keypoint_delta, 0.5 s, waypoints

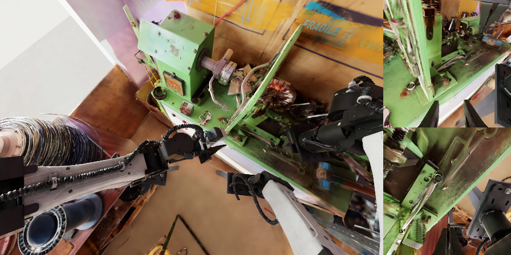R 294 427 55, -1 100 -2, 8 -2 -100, 4. L 82 443 78, 90 35 26, 31 -11 -94, 31. Camera 666, -5 96 29, 100 5 0

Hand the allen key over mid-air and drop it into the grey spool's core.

R495491497491499497490499506 L563493487509462474527454469
